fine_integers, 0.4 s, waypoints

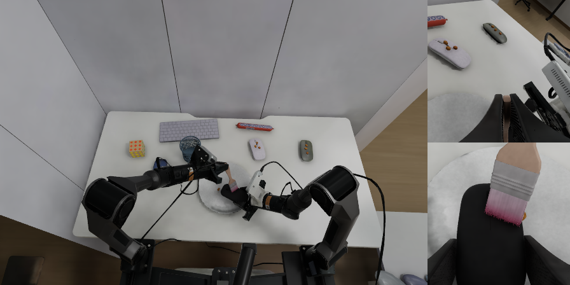R 213 -55 60, 35 70 -62, 89 -45 0, 56. L 283 11 188, 35 -85 -38, -72 -51 48, 5. Camera -109 46 1029, 50 1 -86, 2 -100 0
21342,-5505,5996,-21152,-12942,-10176,5561,28261,1051,18801,19782,-6556,9065,512

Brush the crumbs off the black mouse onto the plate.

21340,-5510,5989,-21166,-12947,-10155,1503,31365,3899,17969,19774,-6711,8946,0
